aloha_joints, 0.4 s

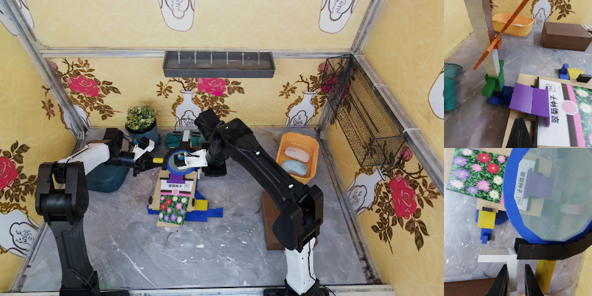R joints 36 111 116 -75 -6 -62, 341 -32 234, 22 28 -93, 96 12 27, 17. L joints 0 124 90 -42 68 72, 438 151 134, 9 -92 -37, -99 -11 3, 0. Camera -133 -62 902, 64 -2 -76, -2 -100 1
[-0.005, 2.159, 1.569, -0.726, 1.182, 1.264, 0.00, 0.633, 1.929, 2.017, -1.308, -0.104, -1.086, 0.19]

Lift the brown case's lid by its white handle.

[-0.005, 2.159, 1.569, -0.726, 1.182, 1.264, 0.00, 0.610, 1.921, 2.197, -1.503, -0.104, -1.040, 0.20]
